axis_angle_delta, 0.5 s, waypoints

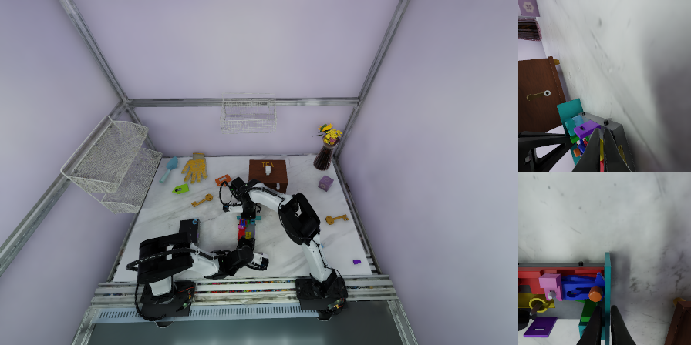R 307 -4 46, 0 11 -99, 100 -3 0, 8. L 194 -28 23, 71 -44 -55, -47 28 -84, 3. Camera -109 -49 904, 63 -2 -78, -3 -100 0

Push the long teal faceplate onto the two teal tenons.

right position: -0.1 0.0 0.5; rotation: 0.33 -0.90 0.28 0.5; gripper: 0.8
left position: -0.6 1.8 -2.3; rotation: 0.91 0.41 -0.05 6.1; gripper: 0.4
